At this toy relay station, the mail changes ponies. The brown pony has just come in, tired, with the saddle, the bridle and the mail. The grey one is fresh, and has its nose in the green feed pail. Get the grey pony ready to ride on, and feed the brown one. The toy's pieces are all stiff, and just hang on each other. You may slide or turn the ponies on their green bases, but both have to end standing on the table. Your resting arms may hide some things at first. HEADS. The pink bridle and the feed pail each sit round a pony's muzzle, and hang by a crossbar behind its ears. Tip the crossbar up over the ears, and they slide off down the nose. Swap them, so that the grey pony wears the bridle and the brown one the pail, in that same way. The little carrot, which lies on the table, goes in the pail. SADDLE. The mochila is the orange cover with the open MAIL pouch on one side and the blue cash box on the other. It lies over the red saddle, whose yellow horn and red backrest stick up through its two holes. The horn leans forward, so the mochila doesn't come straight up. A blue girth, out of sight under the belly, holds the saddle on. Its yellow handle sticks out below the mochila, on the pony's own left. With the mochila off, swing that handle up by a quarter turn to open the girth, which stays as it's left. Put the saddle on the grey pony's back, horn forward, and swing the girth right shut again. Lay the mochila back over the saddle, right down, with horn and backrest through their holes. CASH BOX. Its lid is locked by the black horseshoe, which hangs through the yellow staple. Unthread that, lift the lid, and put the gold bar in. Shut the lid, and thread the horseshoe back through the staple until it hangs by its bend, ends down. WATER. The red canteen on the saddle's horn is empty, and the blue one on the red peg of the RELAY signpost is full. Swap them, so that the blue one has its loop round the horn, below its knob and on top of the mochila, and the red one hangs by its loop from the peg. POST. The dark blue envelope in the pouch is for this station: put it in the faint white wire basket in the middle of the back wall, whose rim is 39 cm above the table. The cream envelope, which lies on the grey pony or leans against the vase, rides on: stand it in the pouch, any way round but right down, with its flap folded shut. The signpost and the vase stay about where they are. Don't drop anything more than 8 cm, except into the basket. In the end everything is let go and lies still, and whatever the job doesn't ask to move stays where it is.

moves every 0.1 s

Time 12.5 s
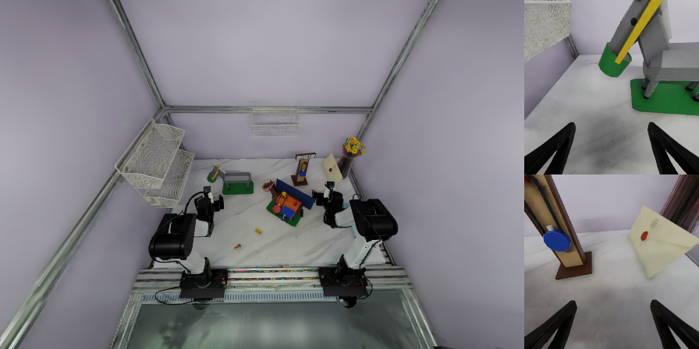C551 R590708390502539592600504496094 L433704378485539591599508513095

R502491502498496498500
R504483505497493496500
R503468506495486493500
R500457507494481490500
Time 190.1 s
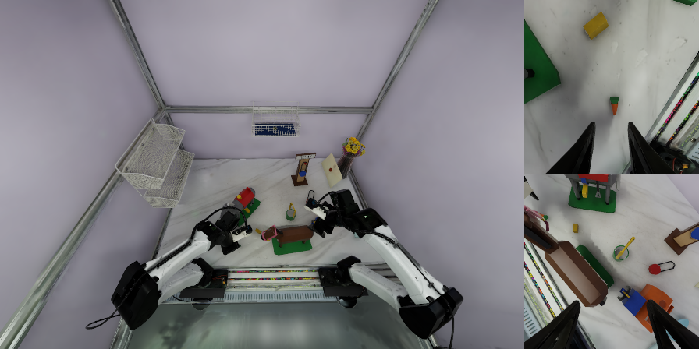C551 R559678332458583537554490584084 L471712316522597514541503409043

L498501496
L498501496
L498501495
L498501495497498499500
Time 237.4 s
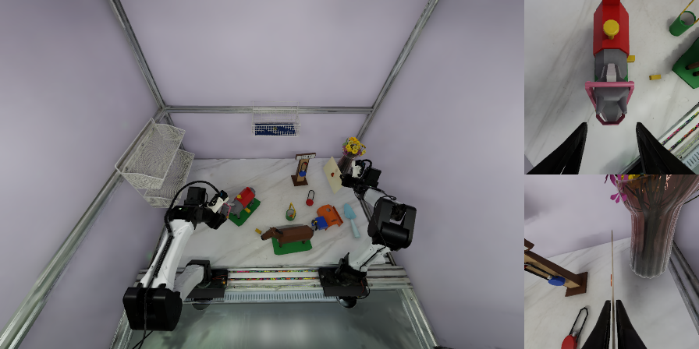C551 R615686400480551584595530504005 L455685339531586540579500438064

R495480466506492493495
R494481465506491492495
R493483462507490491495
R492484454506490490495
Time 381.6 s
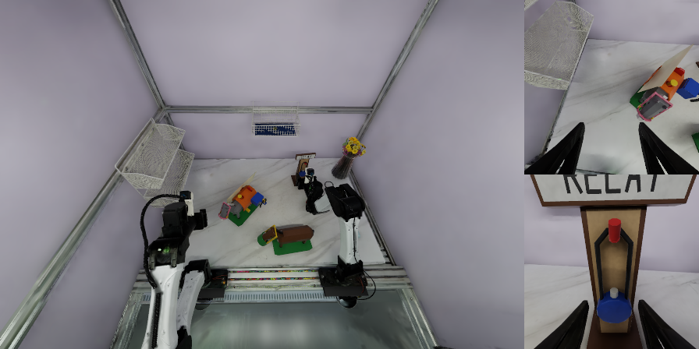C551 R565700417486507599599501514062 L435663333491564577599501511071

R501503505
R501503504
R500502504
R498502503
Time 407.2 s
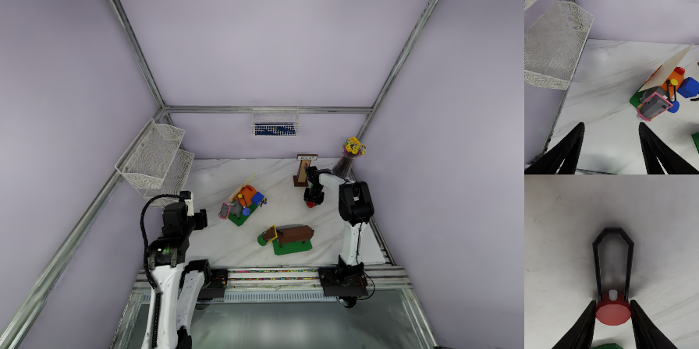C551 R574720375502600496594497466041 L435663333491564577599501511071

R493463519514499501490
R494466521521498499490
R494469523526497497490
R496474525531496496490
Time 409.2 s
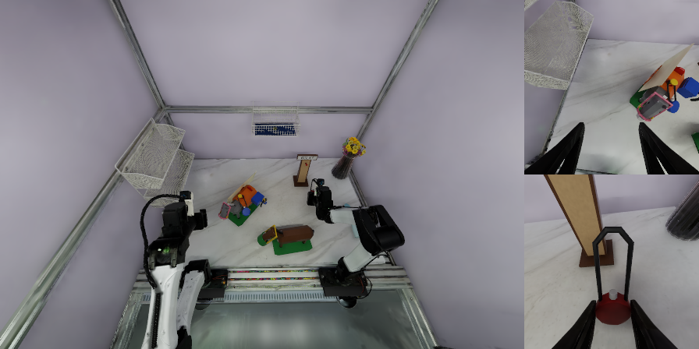C551 R575708387500555583600506496041 L435663333491564577599501511071

R475448546542497499490
R476442545542498500490
R484438537536500502490
R485435535535501503490
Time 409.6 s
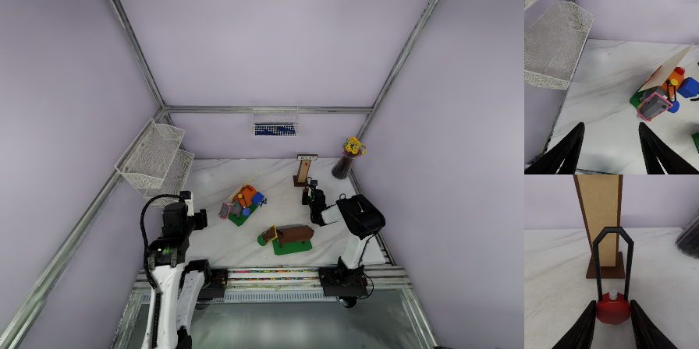C551 R570709393499540592600500501041 L435663333491564577599501511071

R487435533532501504490
R488443532529501504490
R491451528524501504490
R492453526522501504490
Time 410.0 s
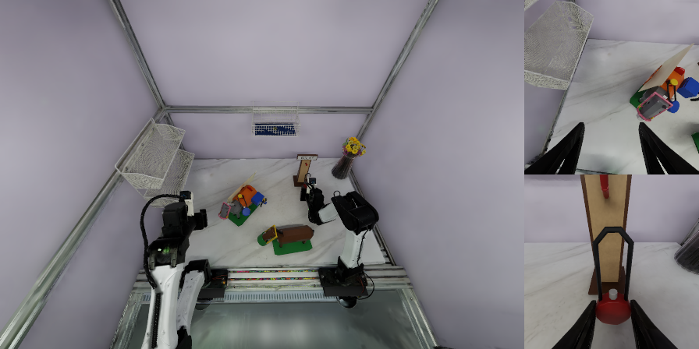C551 R568706399499530596600499501041 L435663333491564577599501511071

R492454525521501504490
R493456524521501504490
R493458524520501504490
R493460523520501504490
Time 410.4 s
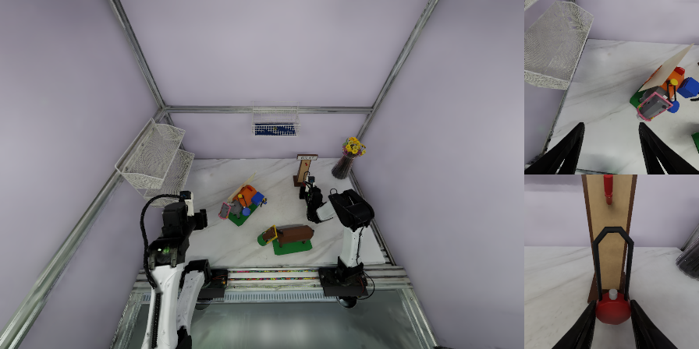C551 R568705402500526597600497501041 L435663333491564577599501511071

R494458519519501504490
R495457516518501505490
R495457514517500505490
R495457514517500505490
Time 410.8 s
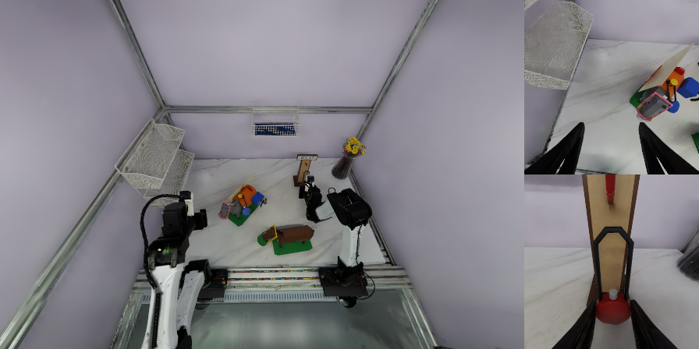C551 R568706403500525597600497501041 L435663333491564577599501511071

R495457514517500505490
R495457514517500506490
R495461511516500505490
R497469507512500504490
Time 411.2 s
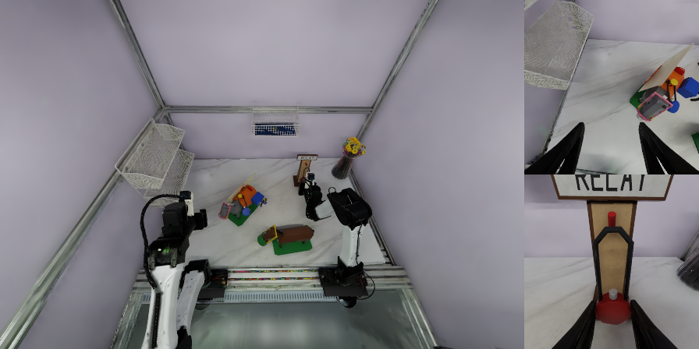C551 R567700406500517599600499500041 L435663333491564577599501511071

R498479503509500503490
R499485502506500502490
R499489501504500502490
R499494501
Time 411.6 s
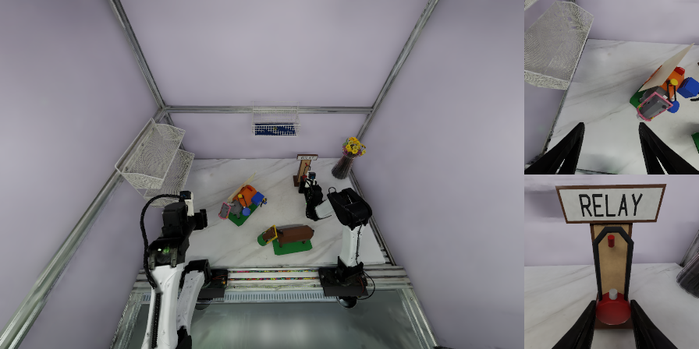C551 R566696407500511599600501500041 L435663333491564577599501511071

R499497500
hold
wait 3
R502500506499501500490
R504501512498502499490
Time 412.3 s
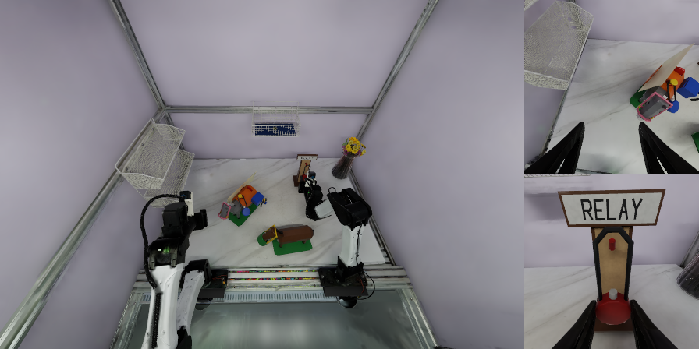C551 R566694408500509600600501500041 L435663333491564577599501511071

R503503517
R504509518497501499490
R504519515496501498490
R505527513494501498490
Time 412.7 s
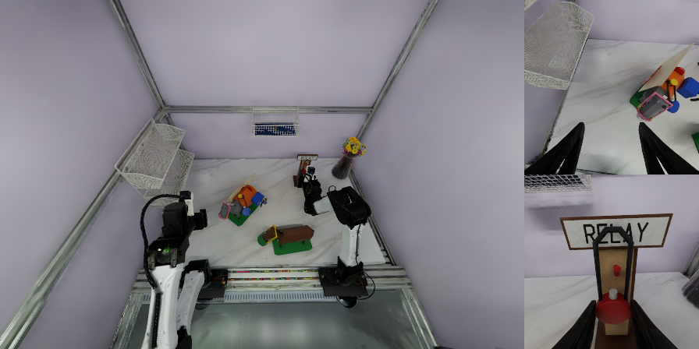C551 R565690413500505600600502500041 L435663333491564577599501511071

R506529509494500498490
R506526507495500498490
R505523506495500498490
R504522506496500498490
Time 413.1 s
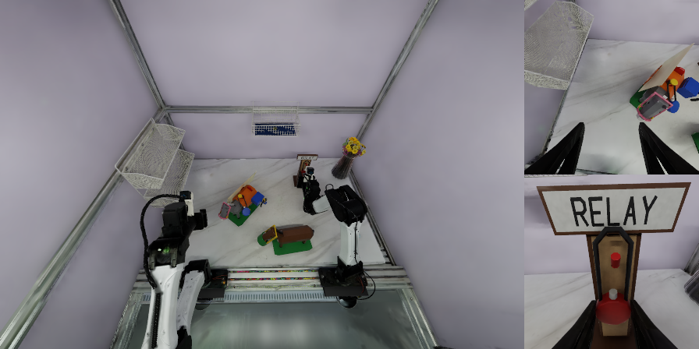C551 R565694415501507600600502499041 L435663333491564577599501511071

R504521506496500499490
R502520503496499499490
R501517501497499499490
R501515500497499499490
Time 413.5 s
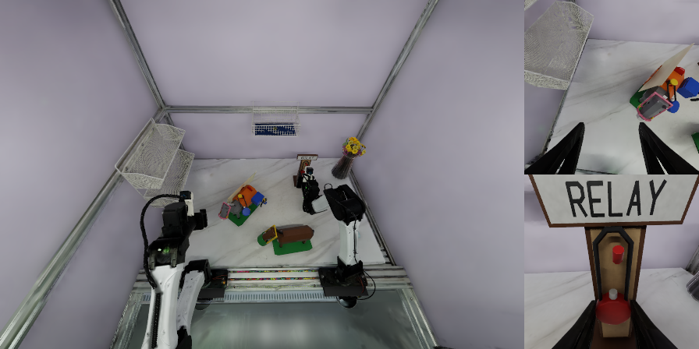C551 R565696416501508600600502499041 L435663333491564577599501511071

R502514500497500499490
R501514500497499499490
R502514500497499499490
R502514501497499499490
R502514500497499499490
R501513500
R502508500
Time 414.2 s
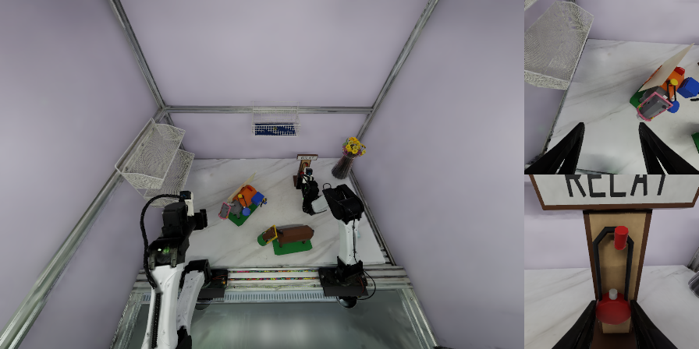C551 R565699416500510599600501500041 L435663333491564577599501511071

R502503501
R502500501
hold
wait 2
R500500500500500500522
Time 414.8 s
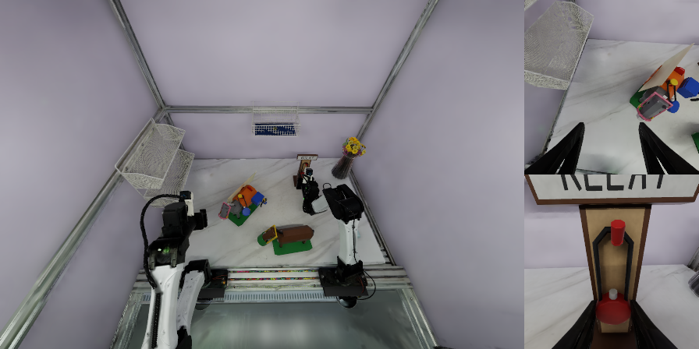C551 R565699416500511599600501500041 L435663333491564577599501511071

R500500500500500500522
R500500500500500500521
hold
hold
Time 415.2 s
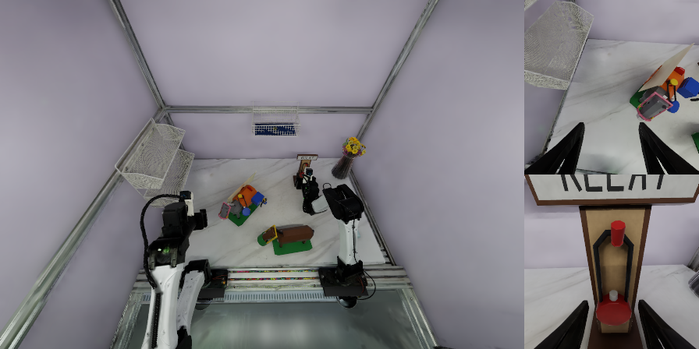C551 R565699416500511599600501500063 L435663333491564577599501511071

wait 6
R500500494
R500499488
R500498477
R499496468
R497480467499499499500
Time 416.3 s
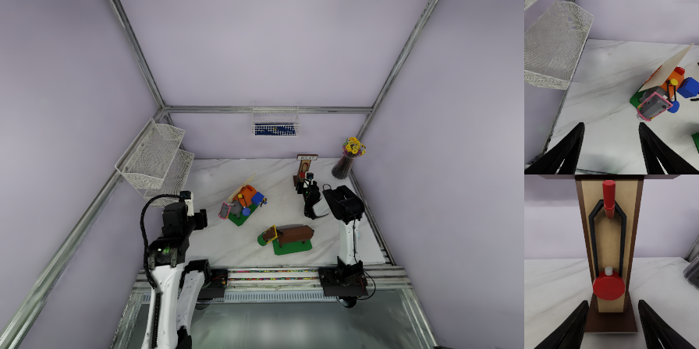C551 R567704409500516599600499500063 L435663333491564577599501511071

R491463470499497499500
R491447481497495498500
R495446488493495497500
R495459486487494496500
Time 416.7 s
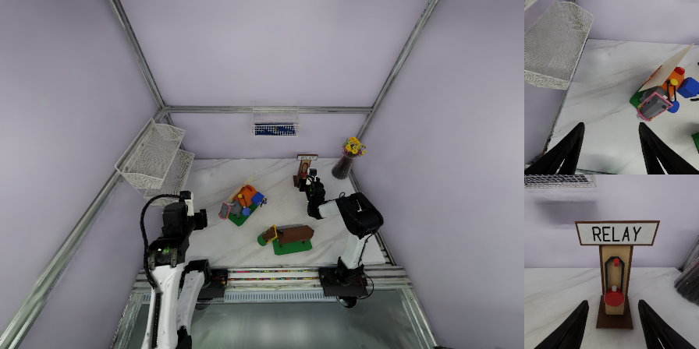C551 R565685404497513599600500503063 L435663333491564577599501511071

R492472482483493495500
R494493484484494495500
R496508487487496496500
R497517491489498496500
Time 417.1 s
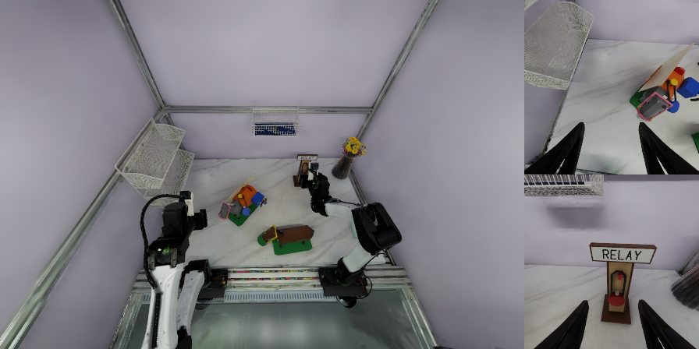C551 R564678402492522597600498508063 L435663333491564577599501511071

R498514493492498497500
R498507495495499498500
R498503496497499499500
R498499497
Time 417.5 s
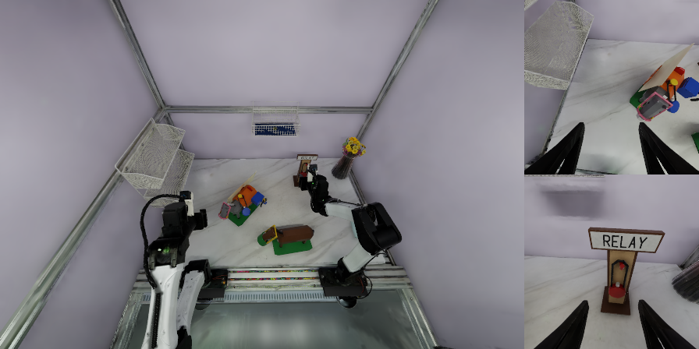C551 R564682401492528596600497509063 L435663333491564577599501511071

R499496498
R499493499
R499493500
R499495500
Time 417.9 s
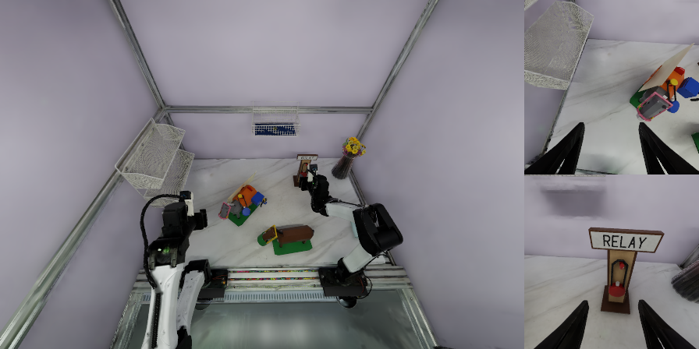C551 R564681400492528596600497509063 L435663333491564577599501511071

R499497500
R499498500
R499498500
R499498500
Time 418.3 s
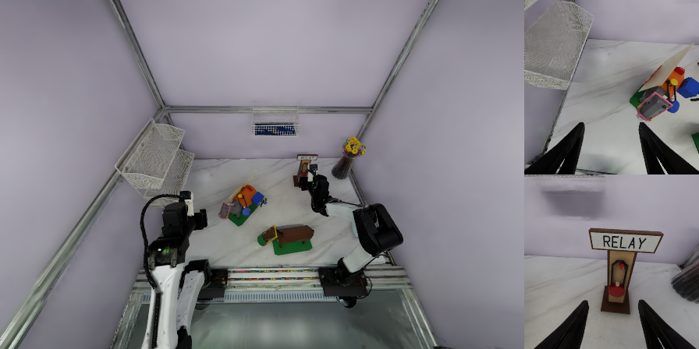C551 R564681400492528596600497509063 L435663333491564577599501511071

hold
hold
hold
hold
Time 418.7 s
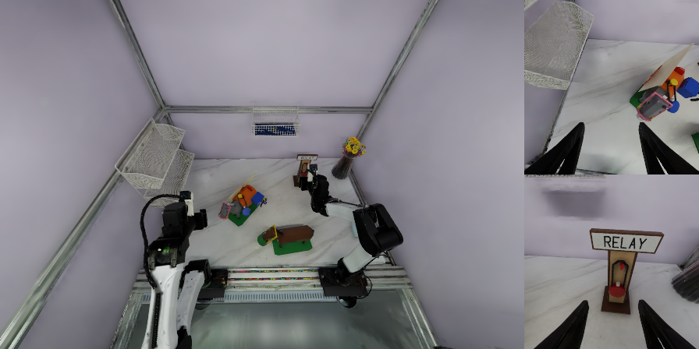C551 R563681400492528596600497509063 L435663333491564577599501511071

hold
hold
hold
hold
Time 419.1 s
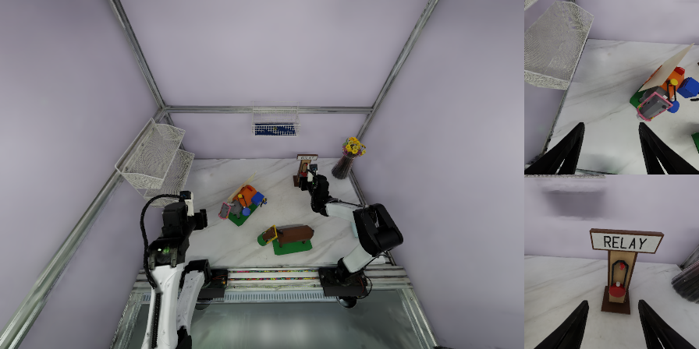C551 R563681400492528596600497509063 L435663333491564577599501511071

done
